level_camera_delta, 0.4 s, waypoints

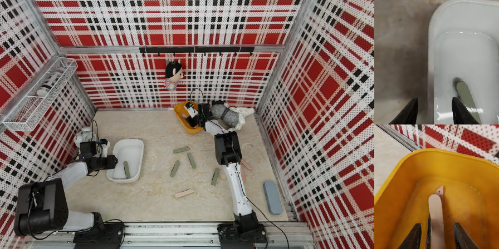R 12 862 771, -52 56 64, 73 -9 67, 42. L -401 842 442, 13 84 53, 99 -15 0, 42. Camera 902, 0 77 64, 100 0 0

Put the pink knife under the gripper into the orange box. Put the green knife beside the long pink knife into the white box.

R501470495499500500501 L499476500500500500499
